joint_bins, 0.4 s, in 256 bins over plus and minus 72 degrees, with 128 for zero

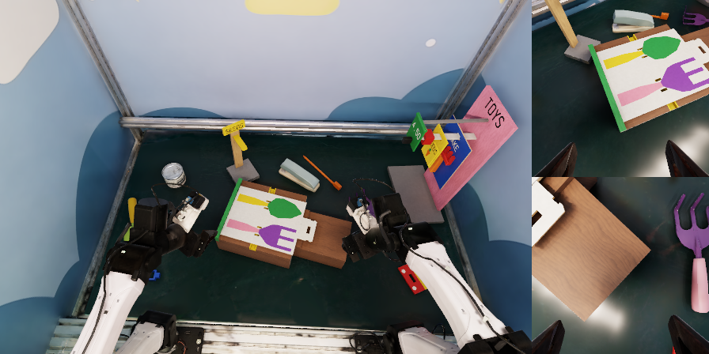R joints 14 68 53 -51 -7 -13, 258 -217 133, 35 22 -91, 49 -87 -3, 90. L joints -7 50 49 -44 21 19, 249 210 207, 60 -43 -67, -58 -81 0, 81. Camera -100 17 963, 56 4 -83, 4 -100 -1

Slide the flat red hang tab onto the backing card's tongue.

119 114 116 124 149 173 254 128 128 128 128 128 128 206
